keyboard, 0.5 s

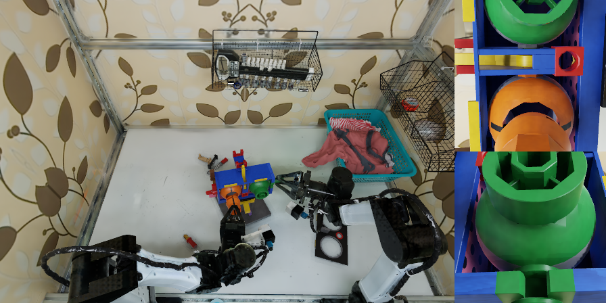R 161 734 470, -94 4 33, -1 -100 10, 29. L 11 722 353, 8 13 99, 3 99 -14, 36. Camera 893, -1 78 63, 100 2 0

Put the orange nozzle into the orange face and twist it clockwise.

R> f1 x8 L> x36
